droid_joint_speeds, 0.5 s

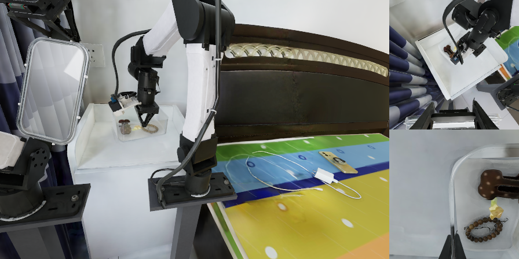R joints 22 97 64 -52 -1 -83, 287 -59 145, 7 6 -100, 96 26 9, 3. L joints -16 48 83 -85 11 9, 149 107 412, 57 -35 -74, -50 -87 3, 45. Camera -320 -37 440, 84 -30 -45, -27 -95 14

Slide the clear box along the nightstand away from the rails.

[0.15, -0.14, 0.09, -0.23, 0.05, 0.57, 1.00, -0.05, 0.00, 0.01, 0.00, -0.06, -0.04, 0.70]
